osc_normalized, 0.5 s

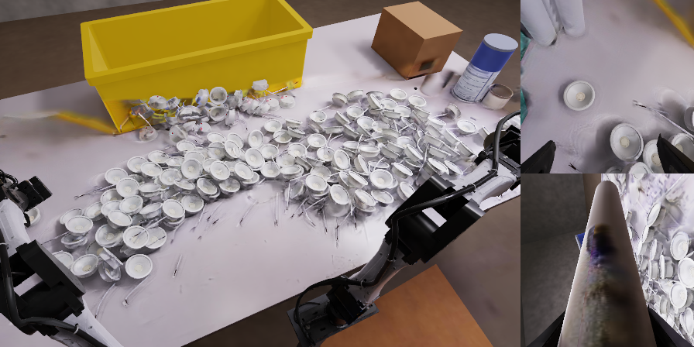R 154 -763 286, 51 -77 -39, -6 42 -90, 70. L 561 442 168, 68 16 -71, 33 -94 10, 91. Camera -107 31 874, 56 -24 -79, -39 -92 0

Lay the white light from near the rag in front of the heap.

[-0.082, -0.253, -0.055, 0.139, 0.015, -0.072, 0.37, 0.140, 0.204, -0.242, 0.085, 0.043, 0.067, -1.00]
